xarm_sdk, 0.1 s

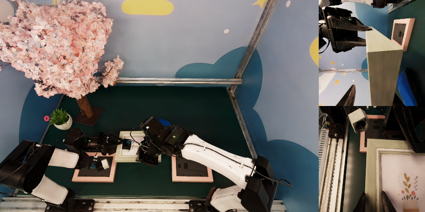R 159 9 188, 3 61 -79, 100 -1 3, 24. L 222 90 177, 1 -100 0, 0 0 -100, 46. Camera -130 -75 868, 64 0 -77, 1 -100 0
right.set_servo_cartesian([159.0, 8.8, 187.6, 177.9, -37.9, 90.7])
right.set_gripper_position(224)
left.set_servo_cartesian([222.1, 90.0, 177.1, -89.8, -0.1, -179.6])
left.set_gripper_position(425)

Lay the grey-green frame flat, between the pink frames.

right.set_servo_cartesian([157.9, -10.2, 199.9, 177.9, -39.4, 91.2])
right.set_gripper_position(0)
left.set_servo_cartesian([219.3, 110.2, 175.2, -90.2, -0.6, -177.1])
left.set_gripper_position(762)
